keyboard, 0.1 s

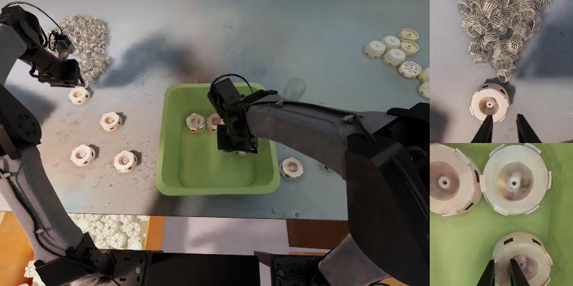R 55 546 261, 1 97 23, 100 -2 3, 18. L -452 513 464, -4 95 31, 100 2 7, 30. Camera 578, -1 90 43, 100 1 0

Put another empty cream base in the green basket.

R> r1 x14 L> f2
